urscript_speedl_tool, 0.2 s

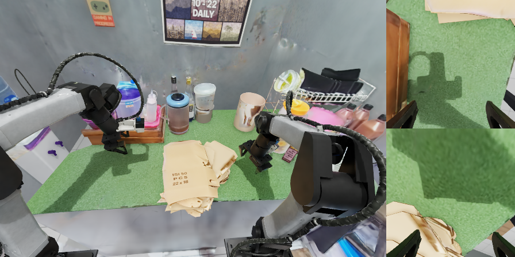R 263 546 389, -5 100 8, 45 9 -89, 89. L -248 466 412, 26 96 10, 22 5 -98, 84. Camera 637, 3 67 74, 100 -4 0

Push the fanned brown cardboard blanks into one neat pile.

speedl(in_tool([0.009, 0.008, 0.103, -0.10, -0.20, 0.58]), a=5) # right
rq_move(14) # right
speedl(in_tool([0.077, -0.015, 0.098, -0.24, -0.02, 0.68]), a=5) # left
rq_move(25) # left
